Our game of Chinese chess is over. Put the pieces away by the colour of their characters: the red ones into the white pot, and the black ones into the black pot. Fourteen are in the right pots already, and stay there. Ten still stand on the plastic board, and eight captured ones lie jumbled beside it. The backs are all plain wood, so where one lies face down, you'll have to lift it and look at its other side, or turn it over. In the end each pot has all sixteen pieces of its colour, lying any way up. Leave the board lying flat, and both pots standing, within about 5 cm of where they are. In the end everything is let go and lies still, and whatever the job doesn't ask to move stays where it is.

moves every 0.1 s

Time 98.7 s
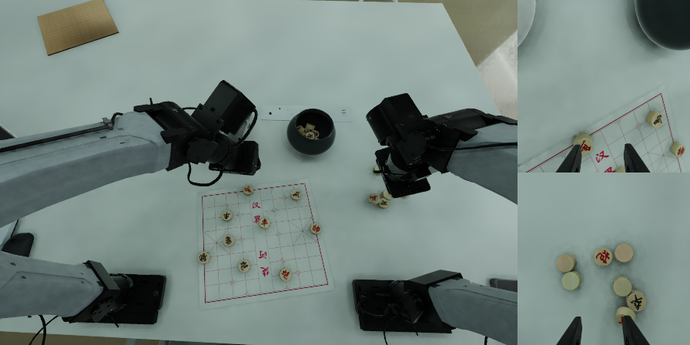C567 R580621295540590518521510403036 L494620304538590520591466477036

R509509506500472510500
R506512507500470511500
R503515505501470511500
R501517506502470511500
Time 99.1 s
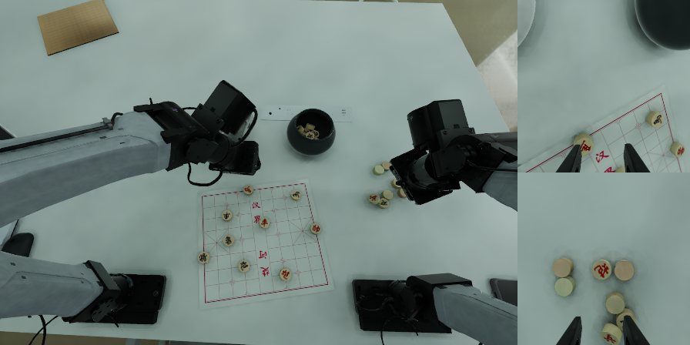C567 R586623294528593524540511409036 L494620304538590520591466477036

R496518505502477509500
R493519506502483507500
R490514507502488505500
R491513505501492504500
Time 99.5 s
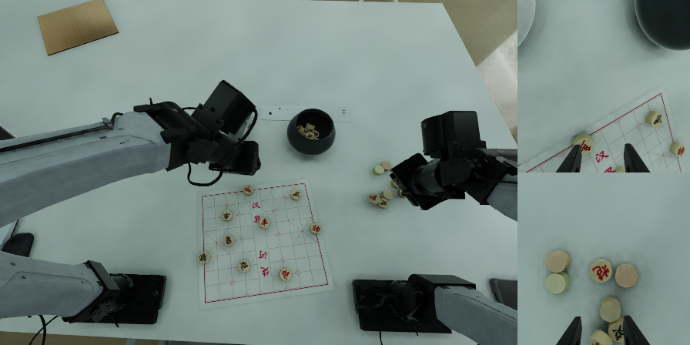C567 R586627293521594527552512415036 L494620304538590520591466477036

R493513504500495504500
R493513502500496503500
R493514501499497503512
R494514500499497503512
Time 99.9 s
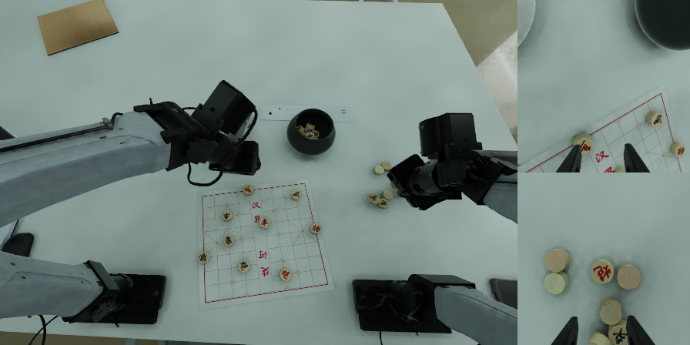C567 R586629294521594526553512416044 L494620304538590520591466477036

R495515500498498503506
R495515499498498504500
R494514500498498504500
R494512500499498503500
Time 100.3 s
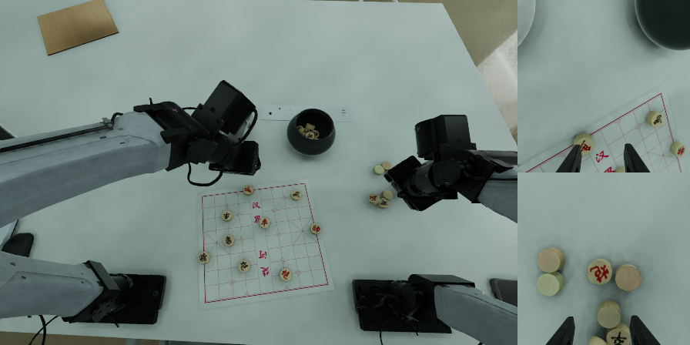C567 R586631293520595524553510416047 L494620304538590520591466477036

R494511500499498503500
R494509500500498503500
R495509500500498503500
R495508500500498503500
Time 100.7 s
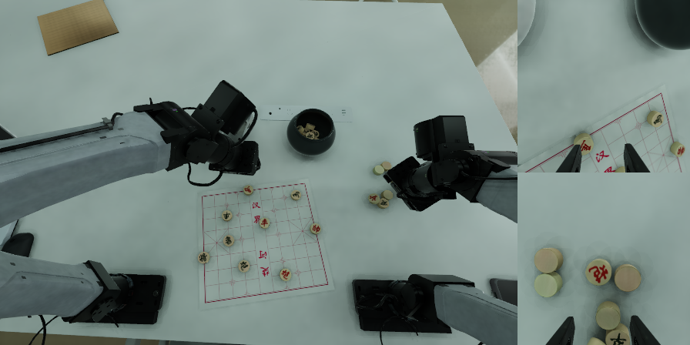C567 R586632293520595524553510416047 L494620304538590520591466477036

R495508501500498503500
R495506501500498503500
R496504501
R498502501
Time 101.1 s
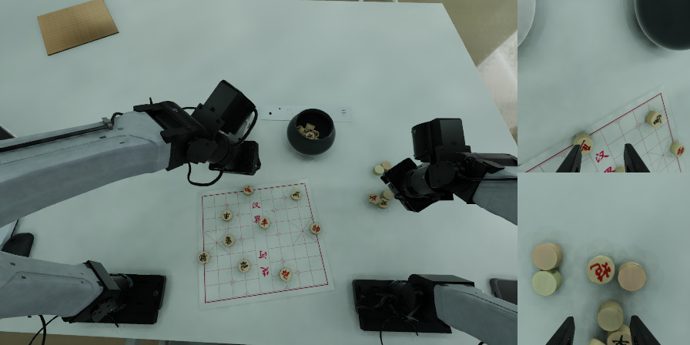C567 R585633293518595524554510417047 L494620304538590520591466477036

hold
hold
hold
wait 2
R501508498497500500500 L506500491500498497500
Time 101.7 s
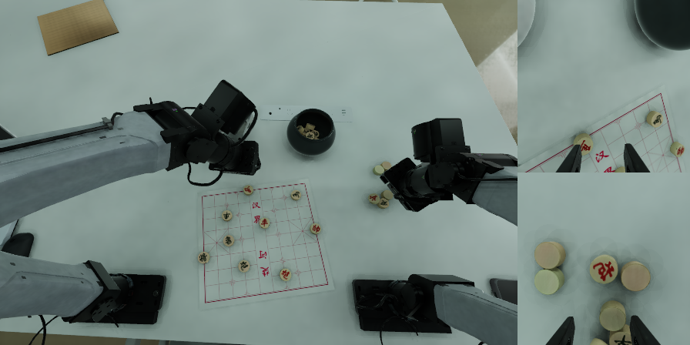C567 R584634293517596524555511417047 L494620304539590520591466477036

R501515496494501500500 L513499481500497494500
R501519494492501500500 L519499472500495489500
R501517493492501500500 L521501468499492487500
R501512493494501500500 L522504470498490485500
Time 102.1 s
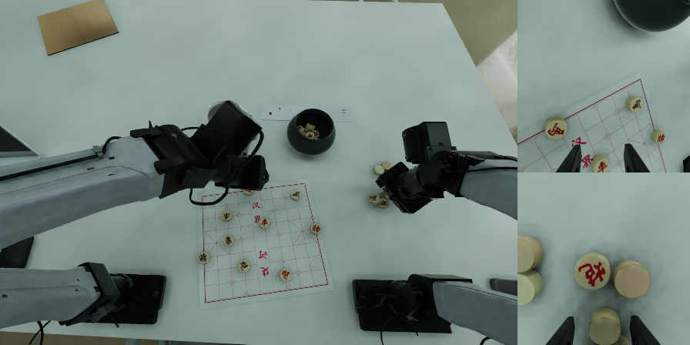C567 R584639292517597516555504417047 L499619296545587521589459478036

R501509494495501500500 L524504473499488483500
R501506494496501500489 L523506477499488483500
R501506495496501500489 L522506480500488483500
R500505496497501500471 L520506486500489485500
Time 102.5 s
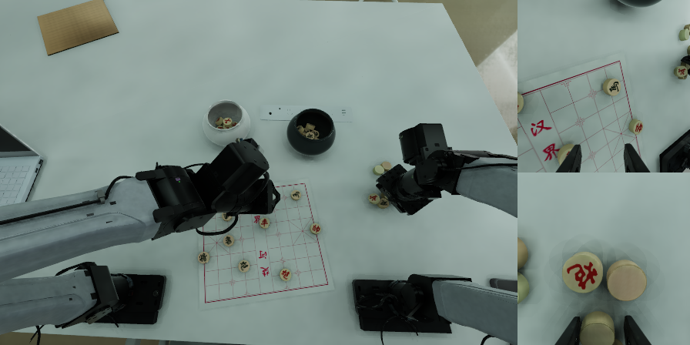C567 R584641290517598512555501416032 L506621283556580523583446487036

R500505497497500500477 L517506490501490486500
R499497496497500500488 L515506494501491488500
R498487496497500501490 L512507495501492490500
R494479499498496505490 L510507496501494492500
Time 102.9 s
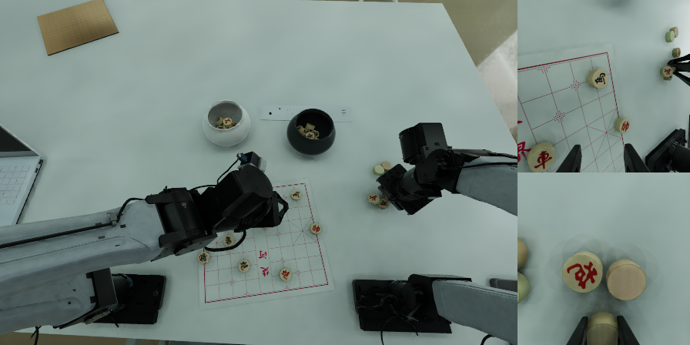C567 R584640290517598511555500417025 L511622279562573527577437492036

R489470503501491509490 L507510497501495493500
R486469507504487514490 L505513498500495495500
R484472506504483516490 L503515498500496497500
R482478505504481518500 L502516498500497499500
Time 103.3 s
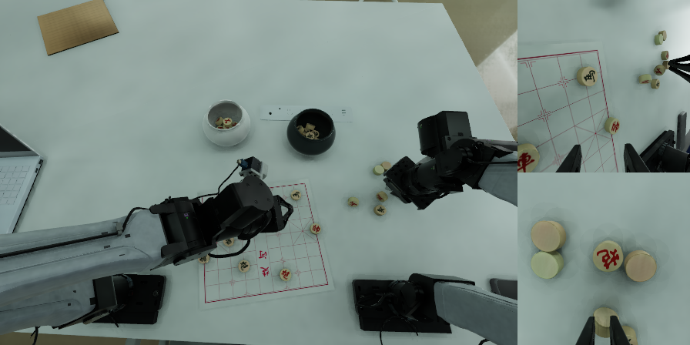C567 R582633292504599516563510423014 L513622277566569529573432494036

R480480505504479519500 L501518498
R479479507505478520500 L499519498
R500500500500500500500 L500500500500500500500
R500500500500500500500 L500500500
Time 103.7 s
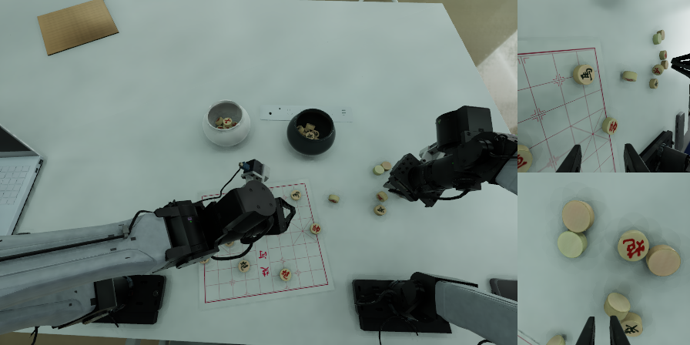C567 R579631292490598516570519431014 L514623277567568529573432494036

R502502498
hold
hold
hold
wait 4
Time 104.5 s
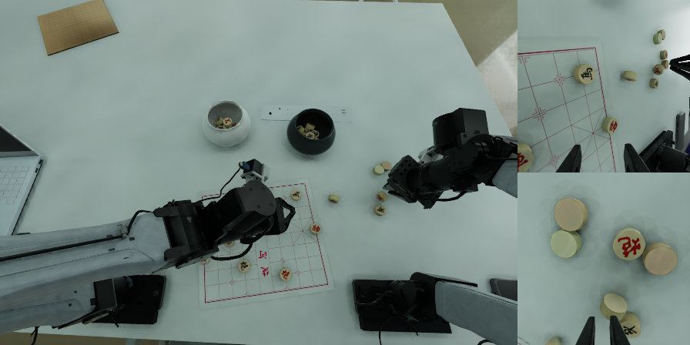C567 R579631292491598516570518431014 L514622277567569529573432494036

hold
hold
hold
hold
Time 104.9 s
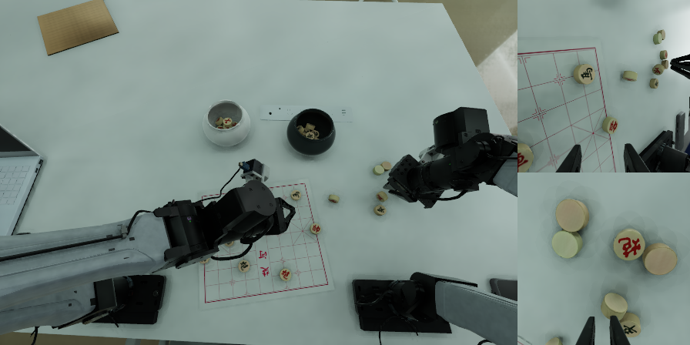C567 R579631292491598516570518431014 L514622277567569529573432494036

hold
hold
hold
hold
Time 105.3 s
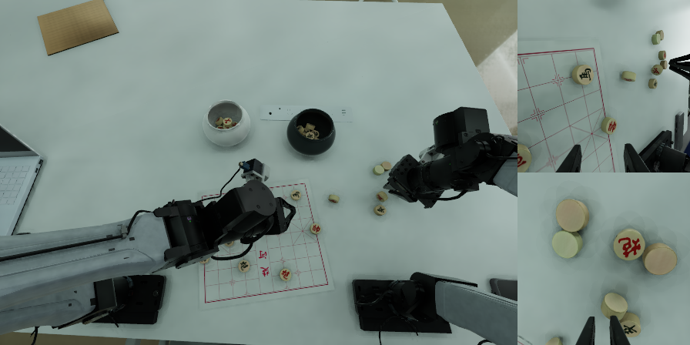C567 R579631292491598516570518431014 L514622277567568529572431494036

hold
R500494502502507498522 L506501498503506504500
R500488504505513496522 L512500496505513508500
R500484505507519494512 L515499495507518511500
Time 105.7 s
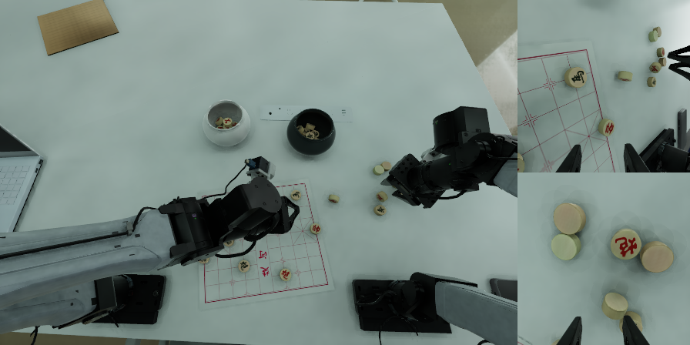C567 R579630292493598518565518426035 L517621277567569528573433487036

R501480506509522492500 L514500493508521513500
R503481507508523492500 L509504490508522515500
R505482508508523492500 L507507488508523517500
R505493505505518494500 L505507487508523518500
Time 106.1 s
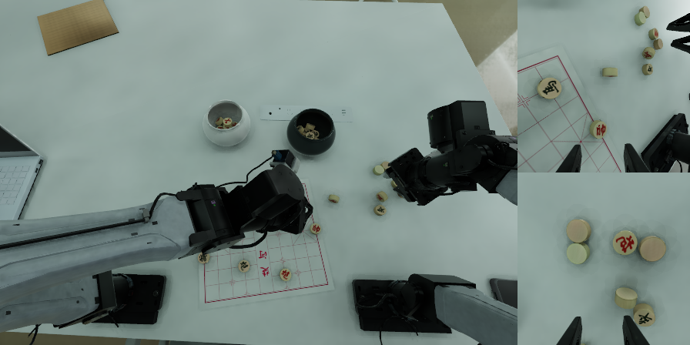C567 R578625294503597524551520416036 L523618277565573522575443466036

R505502502503512495500 L505507488508523518500
R505508499501507497500 L503507488508523518500
R503512498499503497500 L502508488508523518500
R502515496498501497512 L501508488508524518500
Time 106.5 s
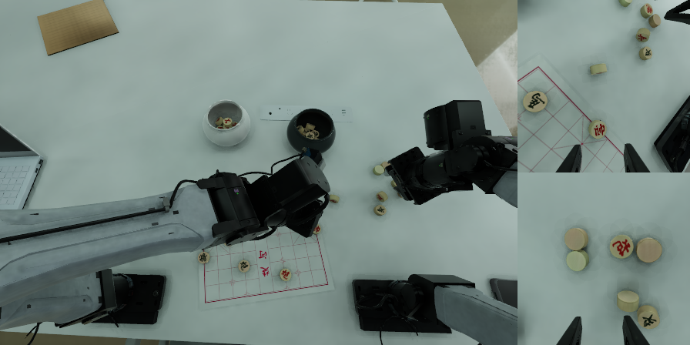C567 R579626295506597525545519413038 L528617276559579517572457445036

R502515495497501497512 L502508488508524518500
R501513495498500498507 L502507488508524518505
R501511496498500498500 L501508488508523519505
R501511496 L501508488508523519505
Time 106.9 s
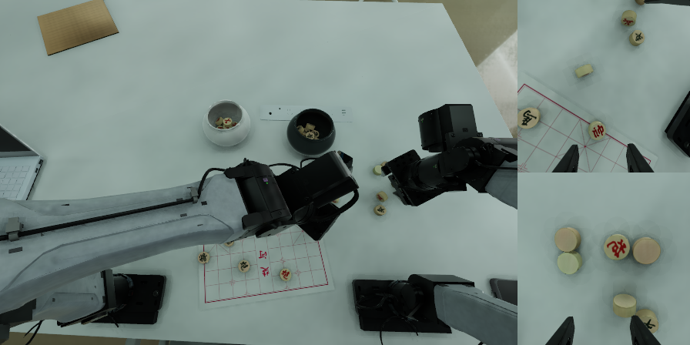C567 R579628294507597523545517412048 L533616275553584512562472426041

R501511496 L500509489509523519500
R501509496 L499511490509523519500
R501507496 L499512491509522519500
R501505497 L499516491509522519500
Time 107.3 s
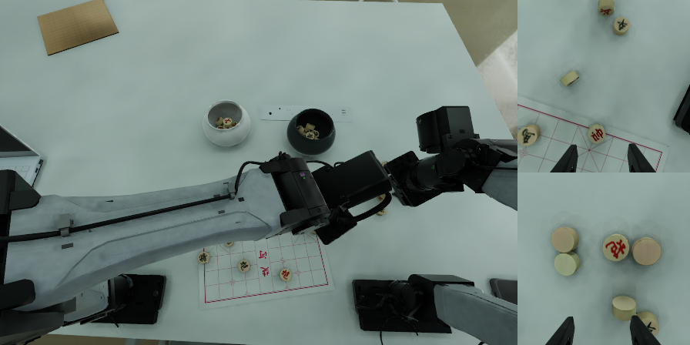C567 R579629294507597522545517412048 L538616273544589510546487412042

R501506496 L498520491510522520500
R501506496 L493527492507517517500
R501505496 L489531493505512515500
R501504497 L485531496502506512505
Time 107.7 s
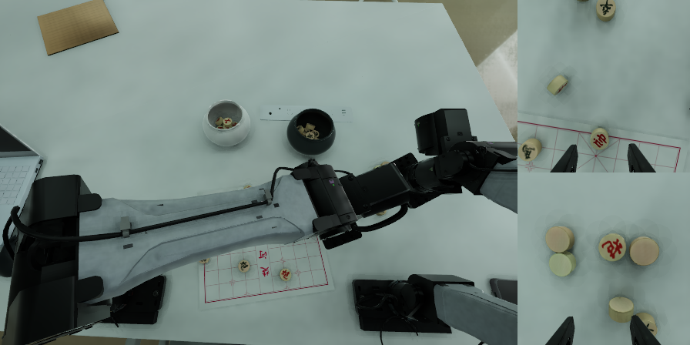C567 R579630293507597522545516412048 L539621271536593510531498405044

L487528497501503510505
L488523497500501509500
L488523496499501508500
L488523496499500508500
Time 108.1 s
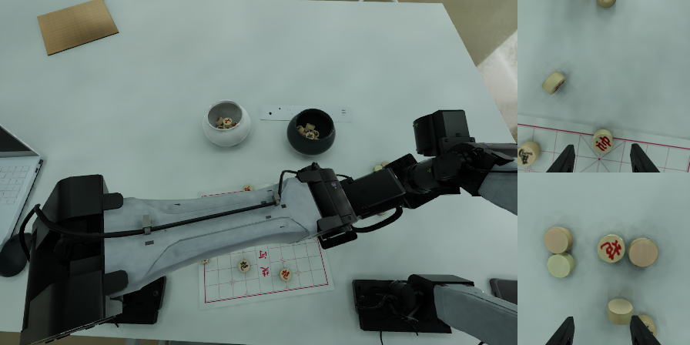C567 R580631293508597522545516412048 L539625271532594510529500404047

L489520496499500507500
L489521496499500507500
L489521496499500507500
L489520496499500507500
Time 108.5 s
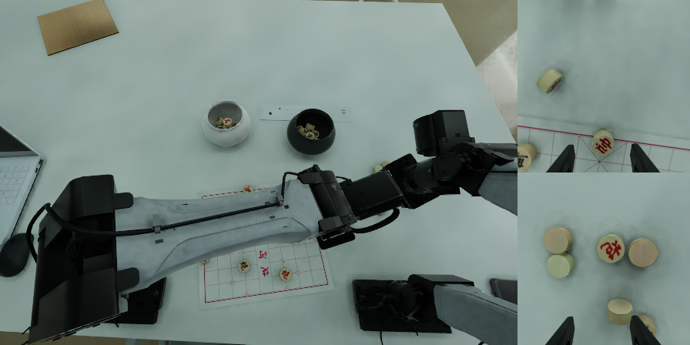C567 R580631293508597522545516412048 L538628271531595509529500404047

L489519496499499507500
L489519496499499506500
L489519496499499506500
L489519496499499506500
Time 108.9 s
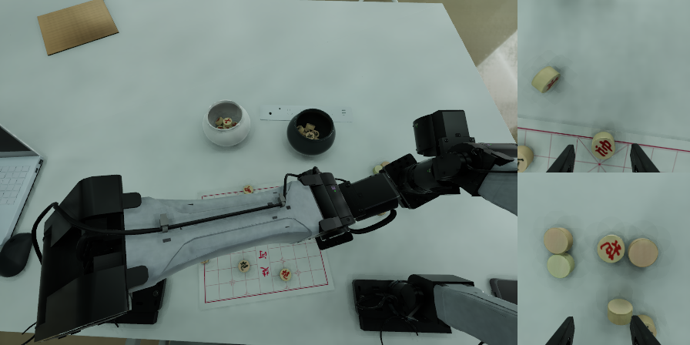C567 R580631293508597522545516412048 L538630271530595509529500404047

L490517496499499506500
L490515496499499506500
L490514496499499506500
L490513496499499506500
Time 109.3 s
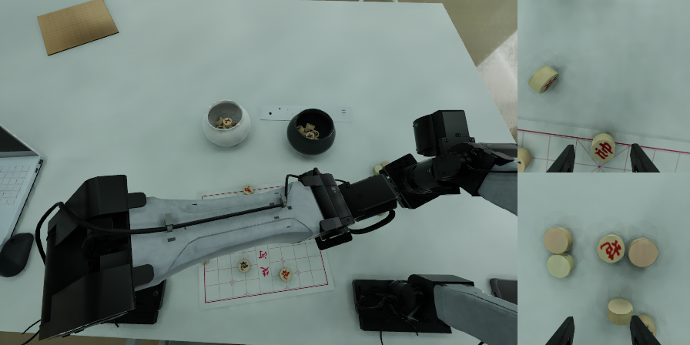C567 R580631293508597522545516412048 L538631271529595509529500404047

L490512496499499506500
L490511496499499505500
L491508496499500504500
L494505498499499503500
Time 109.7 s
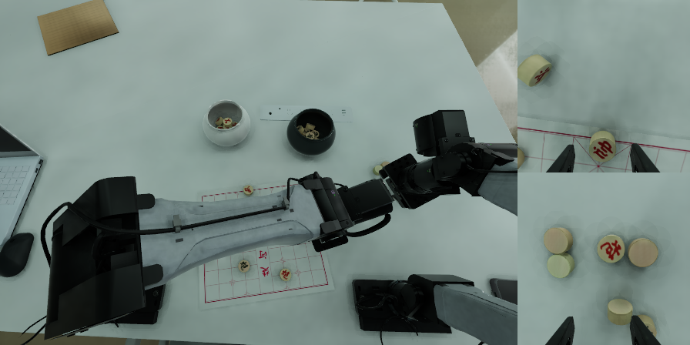C567 R580631293508597522545516412048 L536633270525596508529501404047

L497501499
hold
hold
L501498500
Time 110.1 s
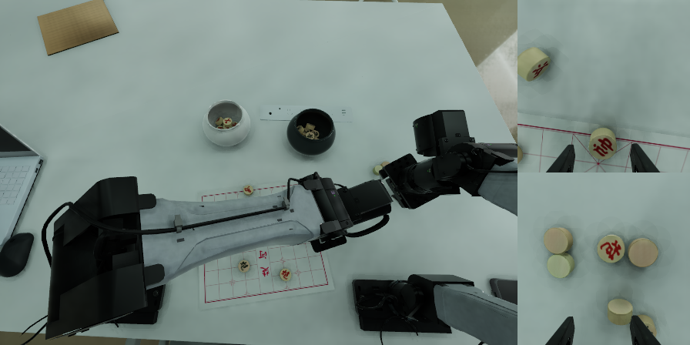C567 R580631293508597522545516412048 L535634270524597508530501404047

L502498500
L502498500
L502498500
L502498501
L502498501
L502498501
R500506497496500500500 L501505501500500501500
R499512495493500500500 L500511501500500502500
R499517493490500500500 L498516500499500503500
R499520492489500500500 L496517500499500504500
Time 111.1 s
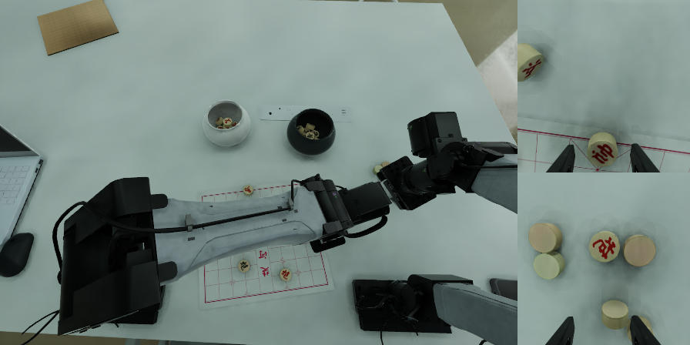C567 R579634292508598516545510412048 L534637270522597507530501405047

R500518492490500500500 L497513500
R500516493491500500500 L498510500499500502500
R500513495493500500500 L498508500500500501489
R500511496494500500500 L498508500500500501489
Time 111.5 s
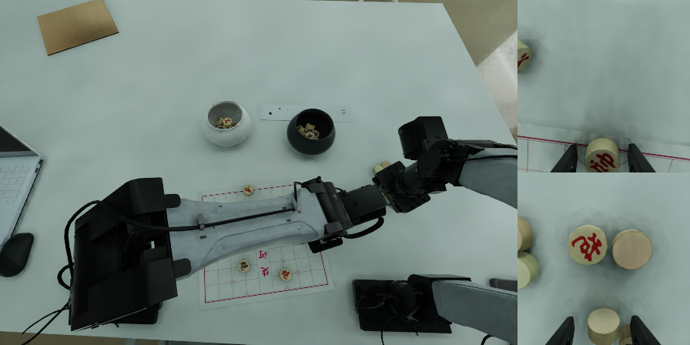C567 R579638289508599507545503411048 L534640270519598507530501405040

R500508498496500500500 L499507500500500501472
R500506499497500500500 L499507500500500501477
R500504500 L498497501499500501488
R500504501 L497489502499500501490
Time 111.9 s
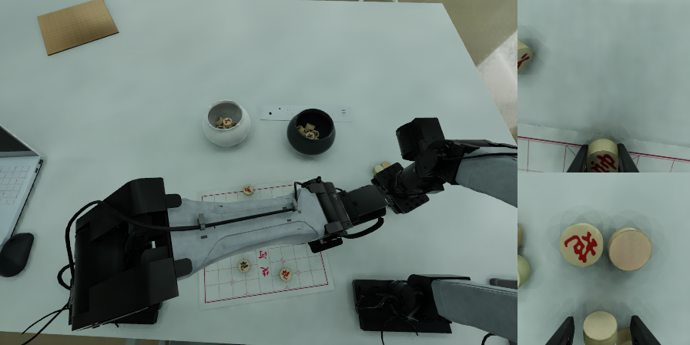C567 R579639289508600505545501411048 L534640270519598507530501405024

R500503501 L491479511500498500490
R500503501 L484471520500496499490
R500503501 L485473518500497499490
R500502501 L482466525501494497490
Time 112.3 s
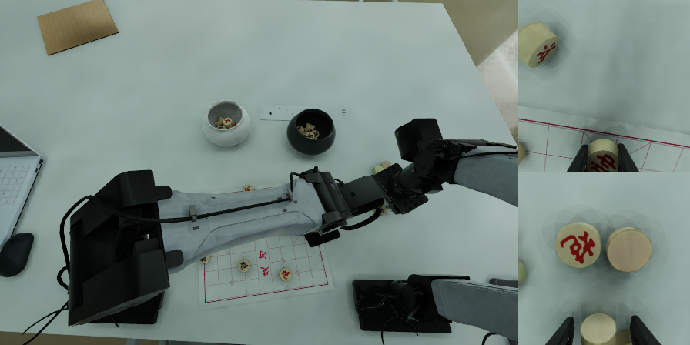C567 R579640289508600504545500411048 L531638272517598507532501405024

R500500502 L480463528502493496490
R500499503 L477462532502492496490
R500499502 L473464535502491496490
R500499502 L469469535502490497490
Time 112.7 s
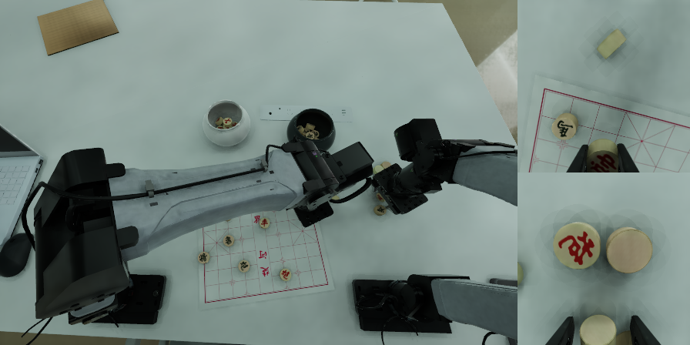C567 R579641288508600504545499411048 L527629282519598510541501409024

R500499502 L468473534502490497490
R500499502 L468475533503490497490
L469475533503489497490
L470475534503488497490
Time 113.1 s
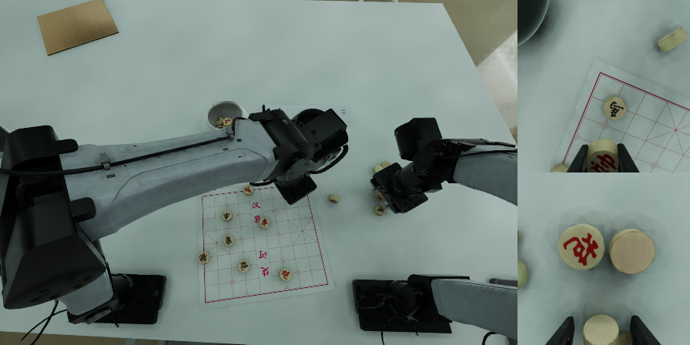C567 R579640289508600504545500411048 L517624294519597513552502415024

L470475535503488496490
L469477535504487496490
L469477536504487496490
L469478535504487496490
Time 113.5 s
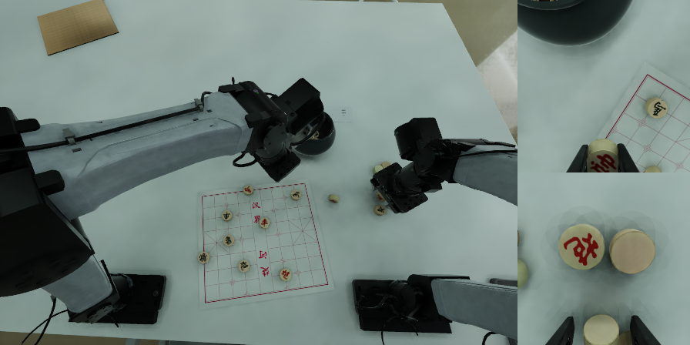C567 R579640289508600504546500411048 L508620305518597518563502422024

L469479536504487496490
L469479536504487496490
L470478537504487495490
L472476538505487495490
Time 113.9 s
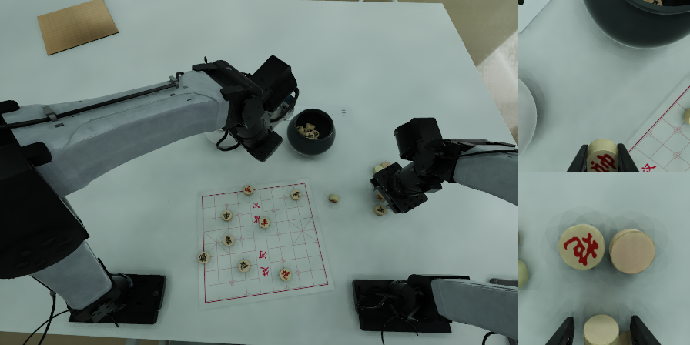C567 R579640289508600504546500411048 L499620316516596521573502432024

L473475539506487495490
L474477539506488495490
L472481538505488495490
L473486537504489496490
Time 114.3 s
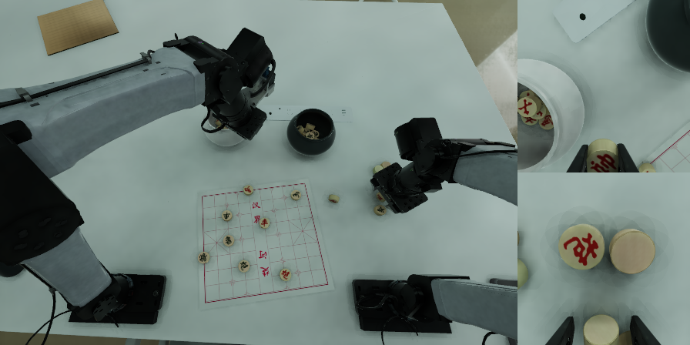C567 R579640289508600504546500411048 L491615328517595527581502442024

L474490537504489496490
L478494533503491497490
L481500529502492498490
L484501525502494498490
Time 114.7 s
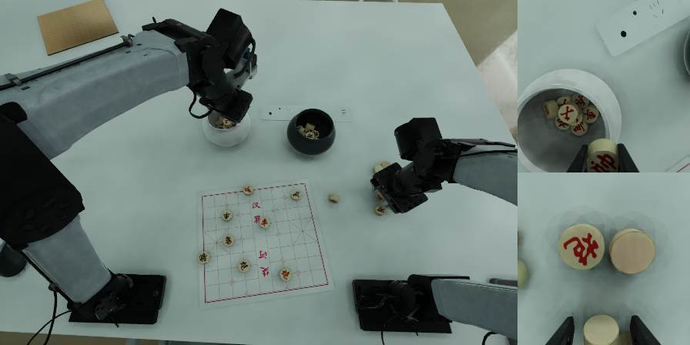C567 R579640289508600504546500411048 L483614337515594530587502450024

L486500522502495498490
L491498516502497497490
L493496516502497497490
L494497515502498497490
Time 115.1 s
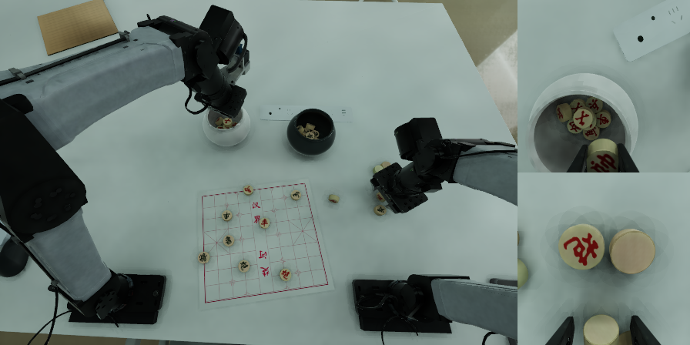C567 R579640289508600504546500411048 L480615341515594531588502453024

L494497514502498498490
L493499513502498498490
L494499512502498498490
L495498511502499498490
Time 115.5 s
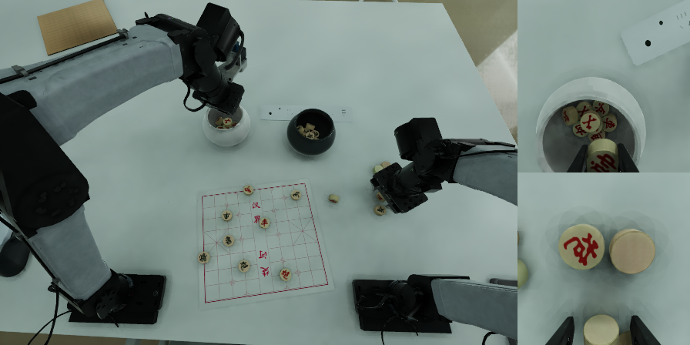C567 R579640289508600504546500411048 L479615343514594531589502455024

L495498512502499498490
L495497513502499498490
L495498513502500498490
L495498512
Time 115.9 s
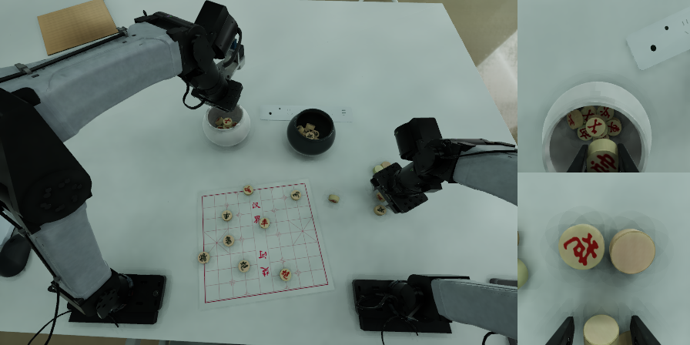C567 R579640289508600504546500411048 L478615345514594532590502456024

L496498509
L497498507
L498497506
L498497506
L498497506
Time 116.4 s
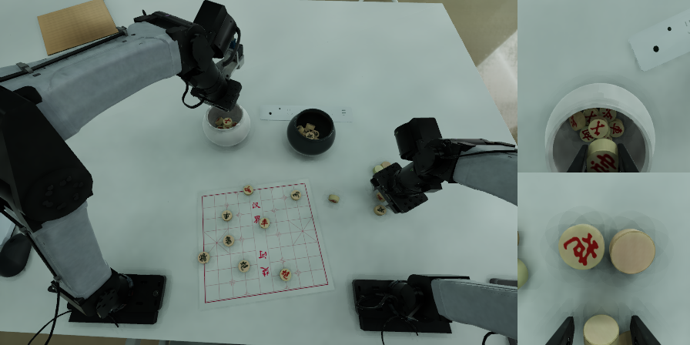C567 R579640289508600504546500411048 L477615346514594532590502456024

L498498506
L498498505
L500498504
L501499502
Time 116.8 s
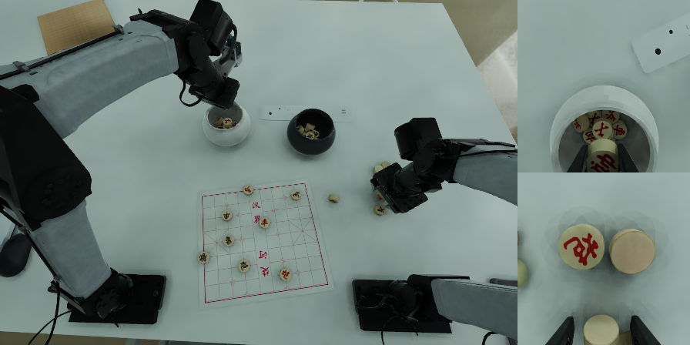C567 R579640289508600504546500411048 L477615347515593533590501456024

L502499501
hold
hold
hold
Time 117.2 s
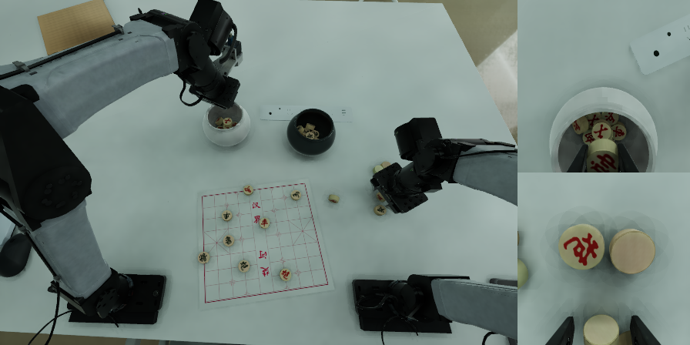C567 R579640289508600504546500411048 L477615347515593533590501456024

R501500500500500500488 L500510499498500501490
R501500500500500500488 L500519499496500502490
R500500500500500500472 L499528498494500503490
R500500500500500500477 L499532497493500503490
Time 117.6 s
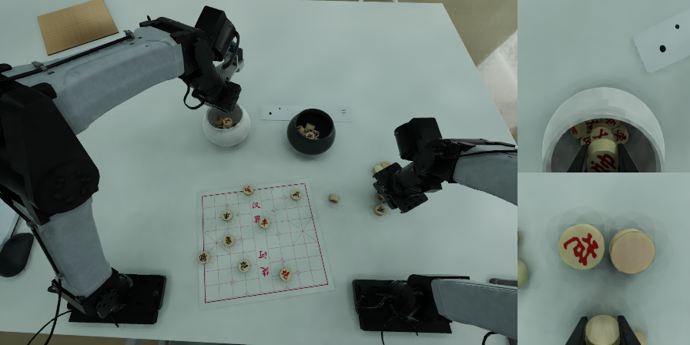C567 R579640289508600504546500411026 L477619347514594530590501456024

R500500500500500500489 L499528496493500503490
R500500500500500500490 L498524496494500502490
R499491500500500500490 L498517497496499502490
R497482501500500500490 L498511497497499502490
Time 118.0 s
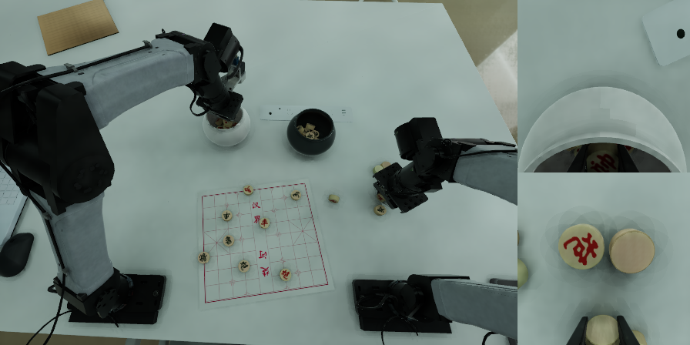C567 R579640289508600504545500411025 L477628346512596524589500455024

R486474505501496500490 L498506498498499501514
R476469509503493500490 L499504498499499501512
R480476505502494499490 L499503498499499501509
R479479504502493499490 L499489500502499499500
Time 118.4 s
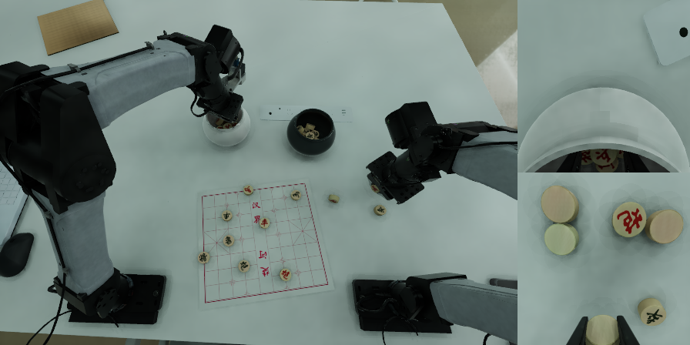C567 R573633293507599508552503415025 L477629346511596524589500455036

R476481505502490498490 L500474501505499498500
R472479508504488498490 L500460499507499497500
R472480511505487498490 L500446498510499495500
R479484509504490498490 L500439496511499495500
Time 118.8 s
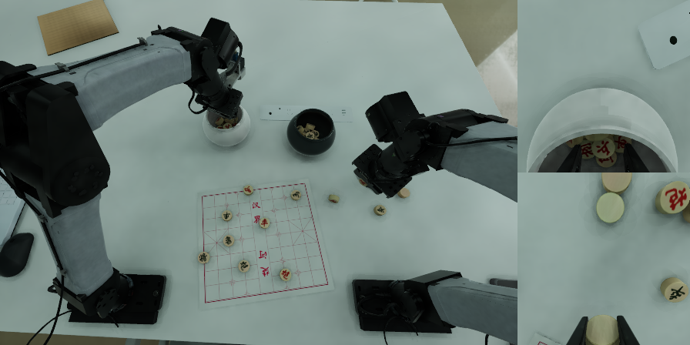C567 R562627296506599512564506423025 L477622347514595528589500455036

R477484511504488498490 L499448481508502496500
R473484513505485498490 L497465466504504498500
R468485516506482497490 L495484453500506500500
R466485517506480497490 L498491449500508500500
